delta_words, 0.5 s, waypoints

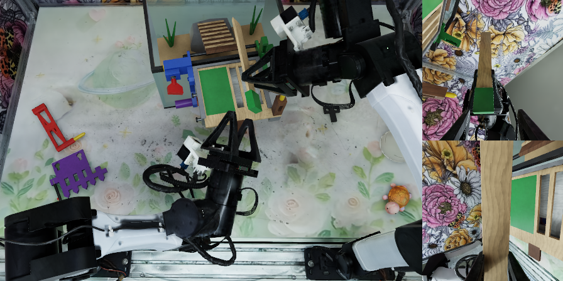R 67 536 316, -82 55 13, 56 82 7, 25. L 41 545 233, 23 -27 93, -58 -81 -9, 55. Camera 844, -1 94 34, 100 2 0

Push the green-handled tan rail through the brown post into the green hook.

R right 0 close 25 L right 14 down 7 near 4 cw 3 open 1
